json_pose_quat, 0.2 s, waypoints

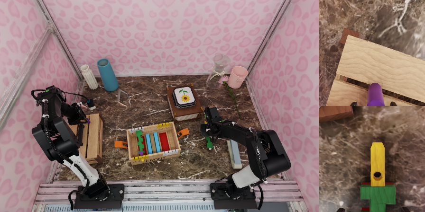R 303 -231 20, 38 1 -92, 1 -100 -1, 51. L 330 419 130, 14 -31 -94, -90 -44 1, 32. Camera -136 20 940, 55 1 -83, -1 -100 -2
{"right": {"position": [0.303, -0.231, 0.020], "rotation": [0.003, -0.981, -0.003, -0.195], "gripper": 0.051}, "left": {"position": [0.330, 0.419, 0.130], "rotation": [0.093, 0.835, -0.523, 0.143], "gripper": 0.032}}

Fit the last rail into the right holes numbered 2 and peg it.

{"right": {"position": [0.304, -0.229, 0.019], "rotation": [0.004, -0.981, -0.004, -0.195], "gripper": 0.052}, "left": {"position": [0.329, 0.414, 0.124], "rotation": [0.088, 0.834, -0.526, 0.145]}}
